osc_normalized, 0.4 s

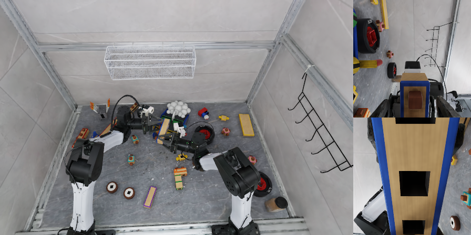R 374 11 175, 28 96 4, 4 3 -100, 31. L 461 9 177, -1 -100 -3, 1 -3 100, 53. Camera -67 -30 912, 61 -4 -79, -5 -100 2

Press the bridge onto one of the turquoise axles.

[-0.007, 0.002, 0.000, 0.001, -0.003, 0.011, 1.00, 0.004, -0.059, 0.000, 0.002, 0.001, 0.002, -0.20]
